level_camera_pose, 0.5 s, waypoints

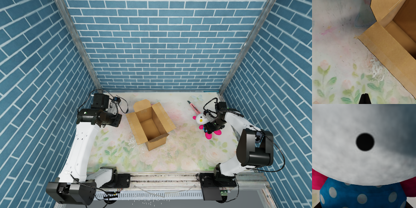R 381 791 428, -6 99 14, 92 0 39, 72. L -213 612 393, 15 86 49, 96 0 -29, 0. Camera 880, 1 77 64, 100 -1 0
R595698357494599514592500539072 L447653348515586549596500471000

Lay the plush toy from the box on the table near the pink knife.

R605709358493599514591501542066
